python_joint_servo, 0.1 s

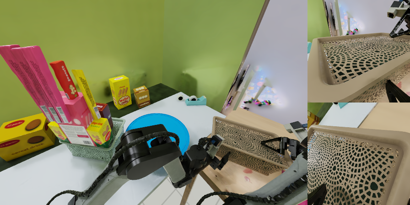R joints -73 115 85 -75 -52 -69, 224 -500 116, 70 39 -60, 3 -85 -52, 93. L joints -68 134 62 72 -10 2, 242 -295 93, 53 -85 0, -85 -53 -4, 83. Camera -84 -4 554, 83 1 -55, 0 -100 -1
right.servo_j([-1.266, 1.999, 1.475, -1.313, -0.903, -1.200])
right.gripper.move(0.093)
left.servo_j([-1.189, 2.342, 1.086, 1.260, -0.177, 0.038])
left.gripper.move(0.083)

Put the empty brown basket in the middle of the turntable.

right.servo_j([-1.235, 1.955, 1.521, -1.537, -0.953, -1.194])
left.servo_j([-1.200, 2.208, 1.056, 1.204, -0.096, 0.067])
left.gripper.move(0.081)
